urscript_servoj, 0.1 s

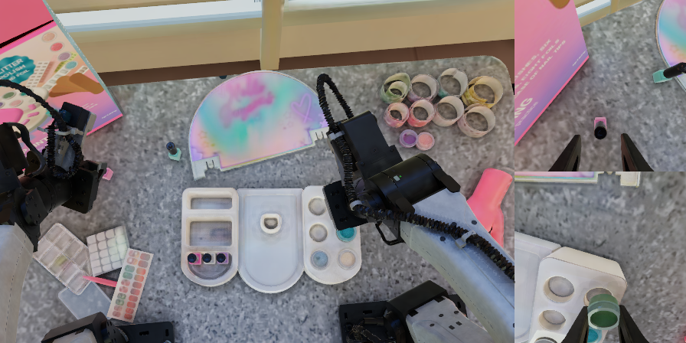R joints 21 67 40 -54 2 9, 190 -161 72, 16 3 -99, 22 -98 0, 26. L joints 15 70 36 -27 22 34, 282 239 85, 51 -25 -82, -42 -91 1, 36. Camera 56 -4 815, 25 -2 -97, -9 -100 0
servoj([0.3697, 1.1773, 0.6989, -0.9350, 0.0273, 0.1488]) # right
rq_move(183) # right
servoj([0.2544, 1.2294, 0.6212, -0.4735, 0.3769, 0.5939]) # left
rq_move(156) # left

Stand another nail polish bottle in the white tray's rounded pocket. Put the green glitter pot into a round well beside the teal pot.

servoj([0.3719, 1.1773, 0.6989, -0.9350, 0.0290, 0.1500]) # right
rq_move(197) # right
servoj([0.2544, 1.2294, 0.6204, -0.4726, 0.3781, 0.5938]) # left
rq_move(154) # left
